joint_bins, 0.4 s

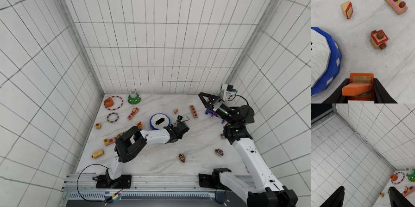R joints 10 57 53 25 -45 64, 299 -164 455, 61 75 25, 62 -26 -74, 62. L joints -60 116 78 -15 -27 -30, 318 -90 82, 66 -24 -71, -35 -94 -2, 31. Camera -129 61 893, 65 0 -76, 0 -100 0

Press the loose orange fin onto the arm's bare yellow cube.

128 128 128 128 128 128 173 150 109 117 122 134 135 0
